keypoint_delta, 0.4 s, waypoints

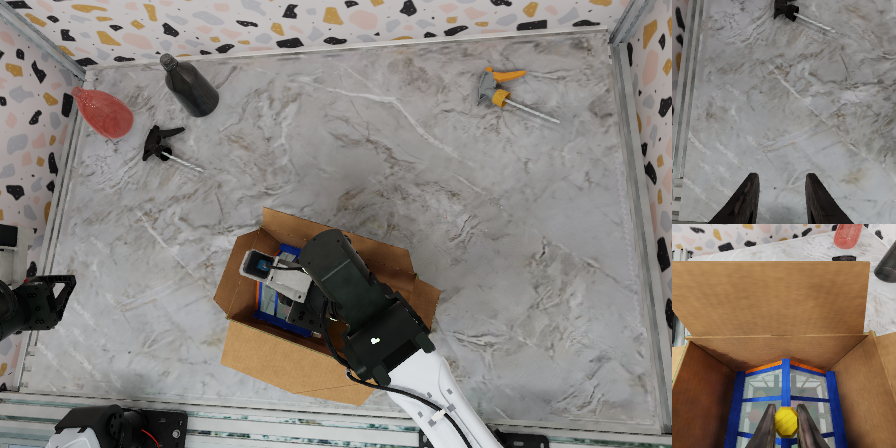R -192 653 105, -77 59 27, 34 1 94, 16. L -532 618 108, 0 85 53, 100 0 1, 32. Camera 844, -17 95 27, 98 17 0

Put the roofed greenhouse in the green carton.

R502507496503498514492497485 L500500500496500500505500500
